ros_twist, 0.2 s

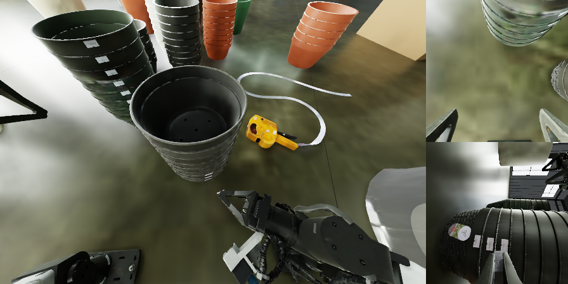R 143 -42 146, 48 86 -16, 8 14 99, 10. L 275 330 300, 48 -1 -88, -3 -100 0, 94. Camera 112 -5 456, 51 -5 -86, -5 -100 3

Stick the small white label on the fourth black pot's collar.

right_twist: {linear: {x: 0.000, y: 0.003, z: 0.007}, angular: {x: 0.02, y: -0.01, z: -0.01}}
right_gripper: {position: 0.007}
left_twist: {linear: {x: 0.000, y: 0.000, z: 0.000}, angular: {x: 0.00, y: 0.00, z: 0.00}}
left_gripper: {position: 0.094}
